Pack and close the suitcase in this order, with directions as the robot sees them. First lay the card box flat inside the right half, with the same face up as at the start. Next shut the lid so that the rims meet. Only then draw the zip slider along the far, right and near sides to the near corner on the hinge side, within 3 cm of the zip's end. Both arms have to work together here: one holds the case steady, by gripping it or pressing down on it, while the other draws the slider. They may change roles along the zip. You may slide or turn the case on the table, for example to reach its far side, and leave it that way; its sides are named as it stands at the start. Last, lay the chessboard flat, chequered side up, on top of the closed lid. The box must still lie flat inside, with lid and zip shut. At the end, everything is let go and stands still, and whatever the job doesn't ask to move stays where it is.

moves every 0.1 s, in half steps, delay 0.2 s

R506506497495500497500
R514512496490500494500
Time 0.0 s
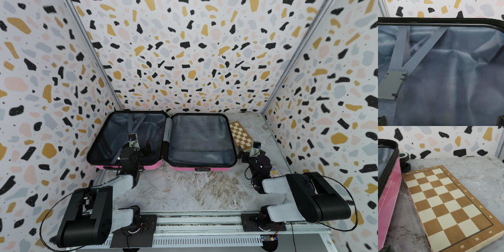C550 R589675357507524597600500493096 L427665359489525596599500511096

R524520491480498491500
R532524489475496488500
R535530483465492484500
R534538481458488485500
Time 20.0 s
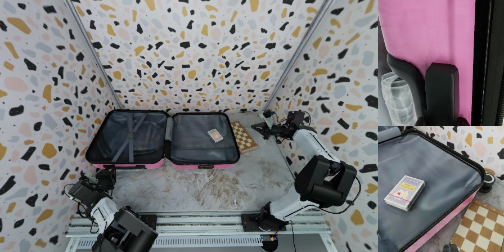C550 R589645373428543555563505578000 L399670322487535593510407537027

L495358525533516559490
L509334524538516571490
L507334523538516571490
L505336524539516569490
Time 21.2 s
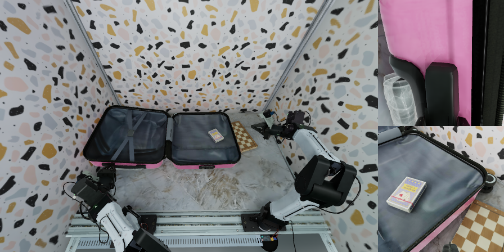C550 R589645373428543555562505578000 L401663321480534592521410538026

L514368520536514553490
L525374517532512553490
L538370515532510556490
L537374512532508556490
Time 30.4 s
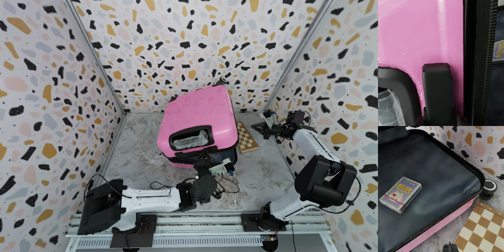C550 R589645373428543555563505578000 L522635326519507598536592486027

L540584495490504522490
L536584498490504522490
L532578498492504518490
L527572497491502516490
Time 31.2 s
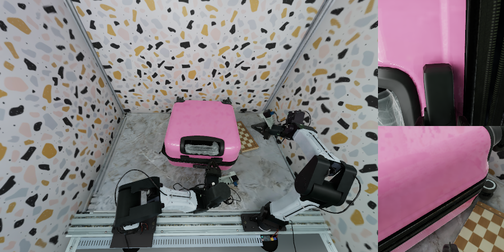C550 R589645373428543555563505578000 L531658325516515598499599485027

L512536500491500495490
L510538499492502498490
L508540498491502499490
L507544500490502501490
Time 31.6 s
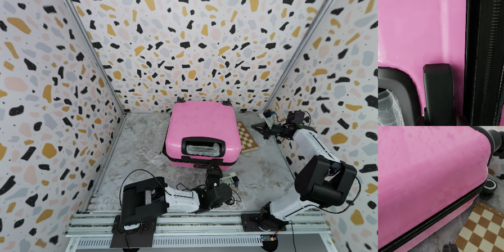C550 R589645373428543555563505578000 L532660325514515598497599485027

L507546500491504504490
L507546500490504506490
L507544500491504504490
L504542500488504505490
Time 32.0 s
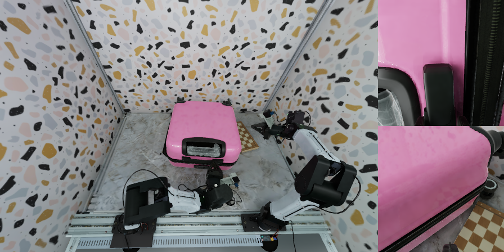C550 R589645373428543555563505578000 L533661325514514598497599486027

L504542500488504505490
L504540500488504505490
L503542499488504505490
L503542499488504505490
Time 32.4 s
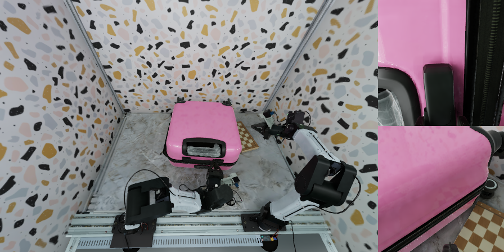C550 R589645373428543555563505578000 L533661325513514598497599486027

L501540498488506505490
L501540498490506506490
L499540497490506506490
L497536498492504507490
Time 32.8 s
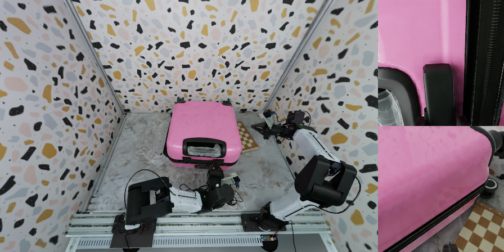C550 R589645373428543555563505578000 L533661325513515598498599485027

L496532500493504508490
L494526499496502507490
L493518500498500508490
L491516499498500508490
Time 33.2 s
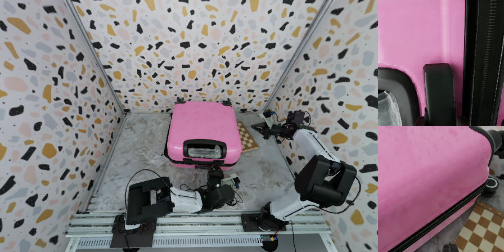C550 R589645373428543555563505578000 L534664325515517597498598483027

L490516501498500508490
L491516499498498508490
L490516501498498508490
L490516501498498508490
L491516499498500508490
L491516499499500506490
L491516499499500506490
L491516499499498506490
L491514499499498506490
L483516497499500506490
L476516493499502506490
L454516487499504506490
L432514481498504508490
L413514475498502508490
L401514472500498507490
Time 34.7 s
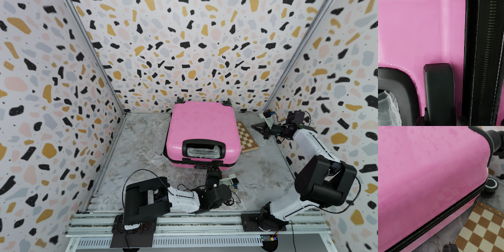C550 R589645373428543555563505578000 L532664324519518597499598482027

L416512477502494508490
L410512480504490509490
L402510482504488509490
L407510485503488511490
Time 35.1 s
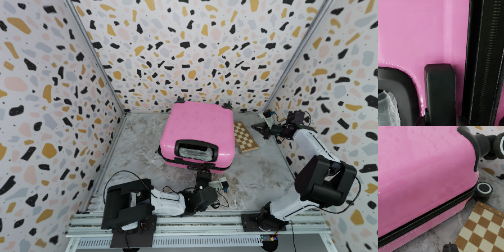C550 R589645373428543555563505578000 L521664321524520595499598480027

L398510489503484511490
L393508493503480511490
L402510494505480512490
L393508498502474513490
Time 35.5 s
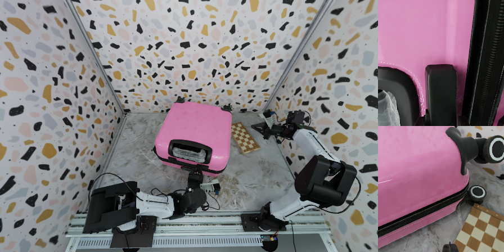C550 R589645373428543555563505578000 L512664319527520594500598479027

L386508501502472513490
L392508502501472514490
L384510504501470514490
L382510508499468513490
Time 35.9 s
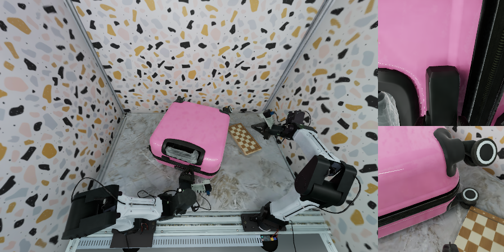C550 R589645373428543555563505578000 L502664318526522594500597477027

L389510507500468512490
L390510510500470512490
L399510510501472510490
L402510510501474510490
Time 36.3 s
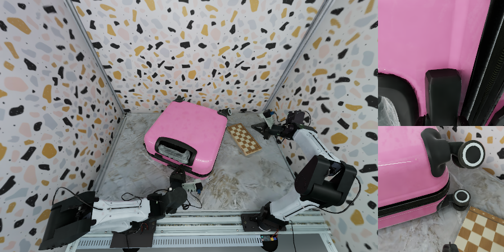C550 R589645373428543555563505578000 L491664319522526594498597474027

L413510510502474508490
L423510508502476508490
L429508507502478508490
L431510506502480508490
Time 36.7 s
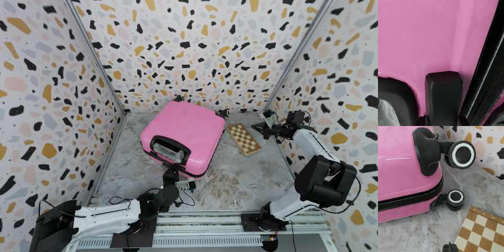C550 R589645373428543555563505578000 L484664320521528594498596472027

L434510506502480508490
L439510506503480506490
L441510505503480506490
L443510506503480506490
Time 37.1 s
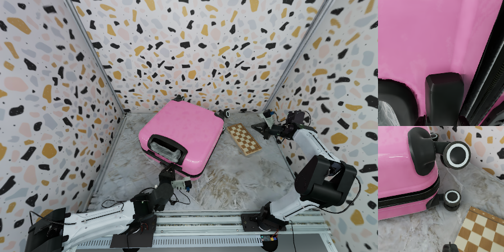C550 R589645373428543555563505578000 L480664320521529593497596471027

L449510505503480506490
L453510505503478506490
L459510504503478506490
L459510504503478506490
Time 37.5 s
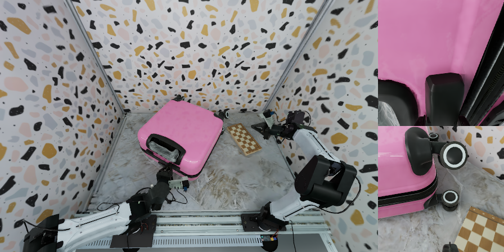C550 R589645373428543555563505578000 L477664321522529593497596471027

L459508504503478506490
L459508504503478506490
L459510504503478506490
L459510504503478506490
L459510504503478506490
L459510504503478506490
L459510504503478506490
L459510504503478506490
L459510504503478506490
L500500500500500500490
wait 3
L499496497
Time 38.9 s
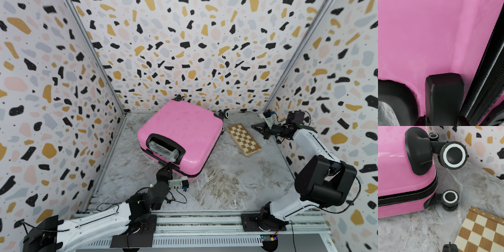C550 R589645373428543555563505578000 L477664321522529593497596471027

L499496497
R493500517499498502500 L499496497501498498521
R485502533497494501500 L499498497501498498521
R473504558496490500500 L496494484500498500519
R460506572493486500500 L497486470
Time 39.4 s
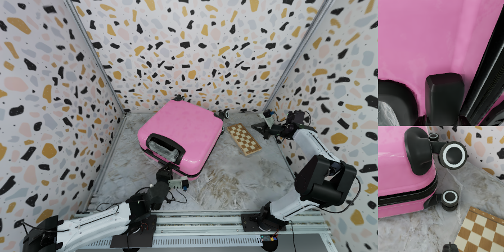C550 R590645374428543555563505578000 L477664321522529593498595470037

R462508557492488502500 L498484468
R463512555490492501500 L495480469503502499500
R465514556491492499500 L488480472500500500500
R461512570491492499500 L488474470499502497500
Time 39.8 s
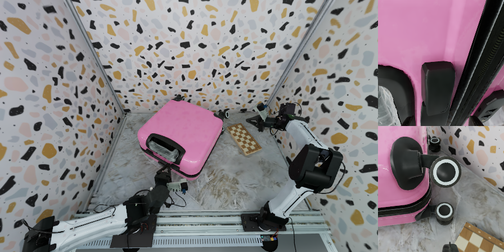C550 R585645385425543550557504582000 L476664317522530593499595470047

R469514549491494499500 L493476477
R468516546493496500500 L485478489495502493494
R465514552495498501500 L479482497488500488494
R460510572497496501500 L476480498484502484500
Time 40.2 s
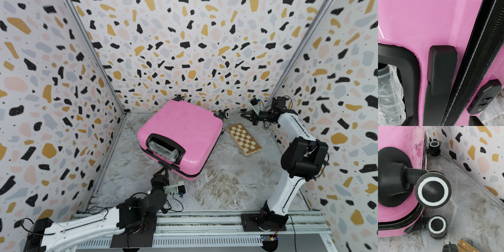C550 R579646396422543546552504585000 L473662314522530593503595468046

R466514554 L489480496487506486500
R462516550496498502500 L494488494486510485495
R459518550495500504500 L492494493482510483495
R450514566499500506500 L486490496481508477500
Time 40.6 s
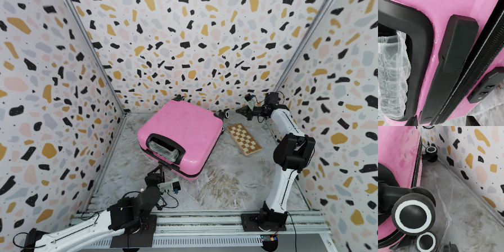C550 R574646406421542544550502587000 L467660314520534592512592463040

R438518570500498507500 L486484496478506471495
R431524566499498506500 L487486495475508467495
R449518547 L501488491480512475500
R455520538 L506484490479514472494
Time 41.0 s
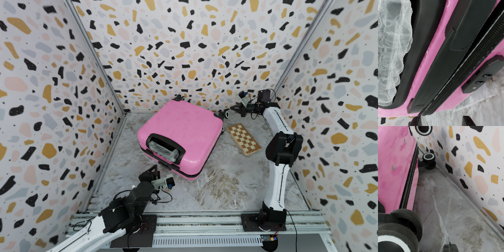C550 R567648415419539543548503588000 L461660316519541589526586455034

R456522532496504502500 L508484491479514469495
R455524534 L498476499477508461492
R453528533 L501472503478508459495
R465524524 L512470507477514456492
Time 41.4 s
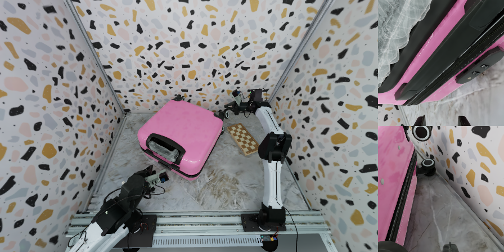C550 R559650421418538543547504588000 L455660316520549585542574447027

R482514515 L517468510477518456495
R497508510 L515462518479520453493
R499504509 L514456524483520453495
R499504509 L509454533489522452493
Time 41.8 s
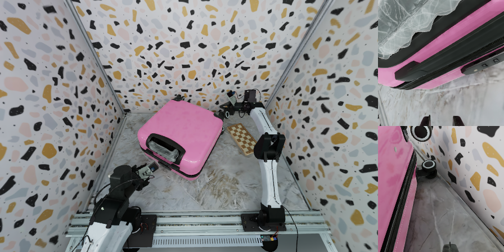C550 R553653423418538542547505588000 L448659319522557579562554443018

R500504507 L503452539493524452495
R500504507 L490452545499526451495
R500506504 L482450550502528453500
R501506503 L480454551507528456500
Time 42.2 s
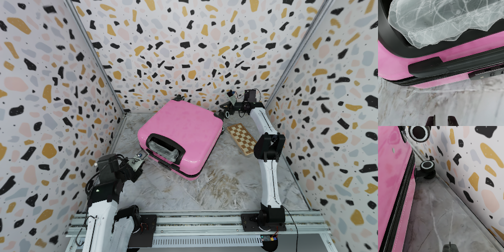C550 R553653424418538543548505588000 L442656325533561572577527442009

R499504502 L484458546513528461500
L489464538516526468500
L497466533520526474494
L502470532518524481494
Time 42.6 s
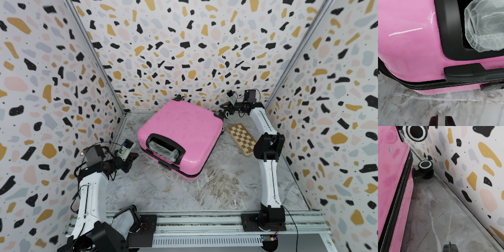C550 R554653424418538543549505587000 L433656334548556568581502441005

L507476527518522485500
L509476524518518489500
L511474518519516495500
L513474517520514498500
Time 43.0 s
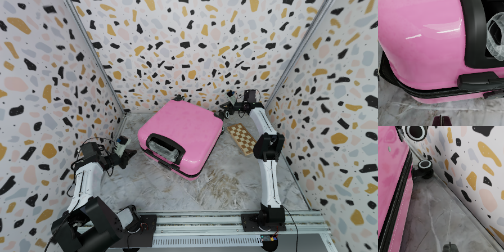C550 R554654424418538543549505587000 L430656338557550566578492438000

L516476521521514500500
L519480523519514499500
L524484523517514498500
L526486520514514499500
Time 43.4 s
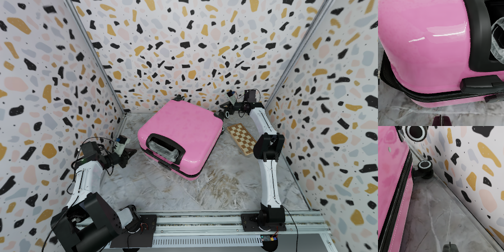C550 R554653424418538543549504587000 L429656339558548566578491438000

L524486514514512499500
L520488509513512498500
L519490507512512500500
L519490504512514500500
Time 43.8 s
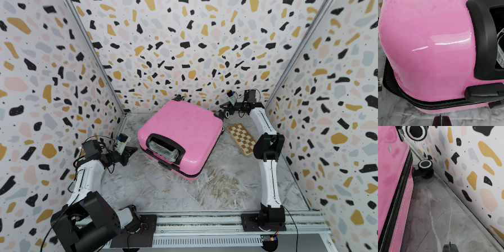C550 R554654424418538543549505587000 L430655342558546567578492438000

L520490502512514500500
L517492503512512500500
L512492503509510501500
L509496501506506501500
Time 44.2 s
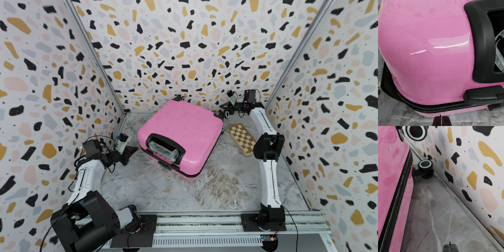C550 R554654424418538543549505587000 L431655342560545566576493436000

L503498499
hold
hold
hold
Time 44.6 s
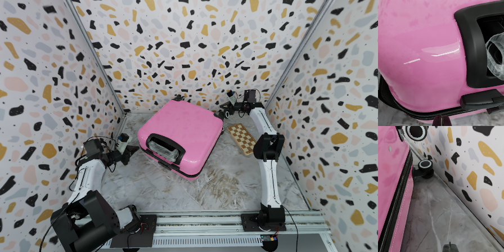C550 R554654424418538543549505587000 L432654342562542566574495433000

R497500489 L506502506502498497500
R493498480 L514504513507498492500
R491494472 L520502517509498489500
R489466471509500501500 L521496524513496489500
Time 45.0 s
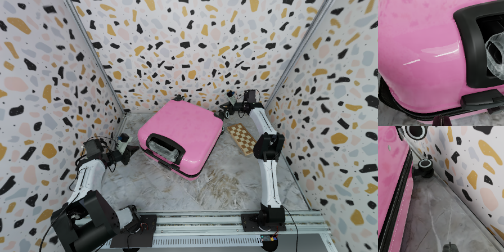C550 R554656424419539543549507587000 L433655342562542566574496433000

R490442478516500500500 L509484524511496493500
R493436484518500501500 L500480521509496496500
R495442476516498500500 L488476521508496498500
R496450463512498503500 L484482519505496499500
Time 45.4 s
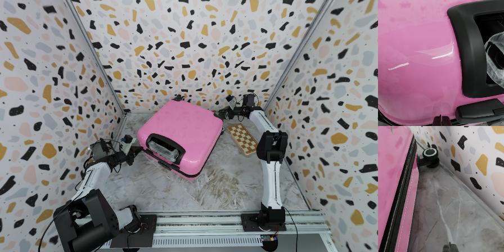C550 R554660420419541542549510586000 L436657344565537567573494432000

R498454441510496503500 L479486525
R501454431511496502500 L475486532
R501452419510496503500 L468482539503494502500
R500454409510494503500 L464482542503492502500
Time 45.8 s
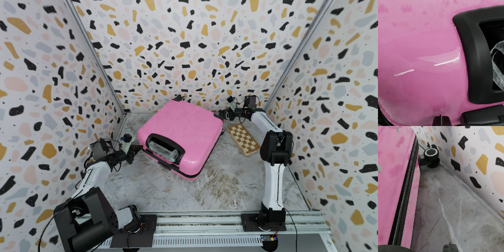C550 R555659415420541544551508586000 L436657346565535567573494432000

R496454400511492504500 L464482546505492503500
R493456396511492504500 L461482551505492503500
R488456393511494504500 L462484554505494503500
R482456392510496506500 L462484557505496503500
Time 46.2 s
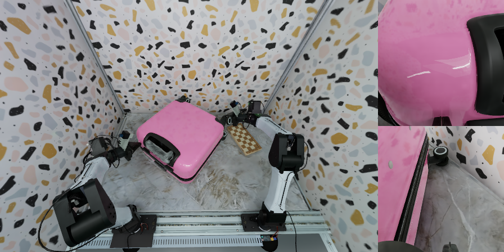C550 R558659403422542545553508584000 L432657351564535568574493433000

R477458392510496506500 L465484556
R475458393509498508500 L468484555503500502500
R470460392509498508500 L472484556503504502500
R466464392508500507500 L477484556503506502500
